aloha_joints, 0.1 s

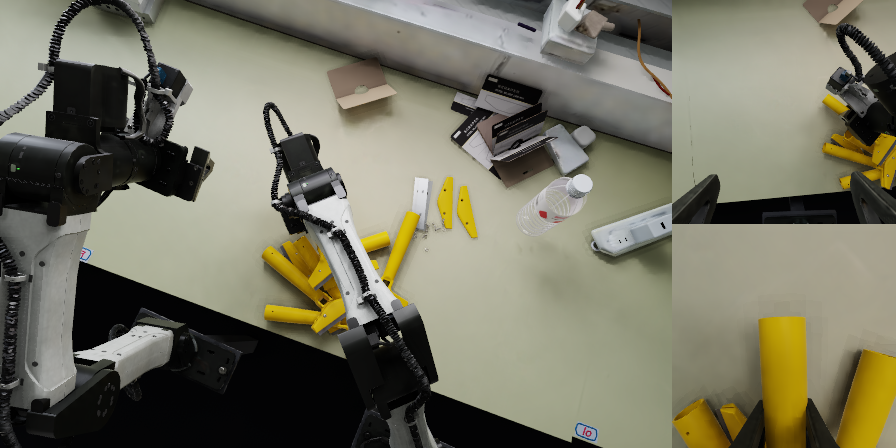R joints 46 127 104 -57 -4 0, 323 114 52, 7 18 -98, 72 -70 -7, 26. L joints 13 78 98 -84 7 12, 276 275 302, 45 -2 -89, -1 -100 2, 94. Camera 138 -24 932, 21 9 -97, 39 -92 0
[0.233, 1.359, 1.712, -1.474, 0.122, 0.213, 1.00, 0.794, 2.220, 1.820, -0.991, -0.075, 0.004, 0.27]

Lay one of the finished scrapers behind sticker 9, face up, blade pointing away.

[0.233, 1.359, 1.712, -1.474, 0.122, 0.213, 1.00, 0.758, 2.194, 2.009, -1.200, -0.158, 0.137, 0.00]
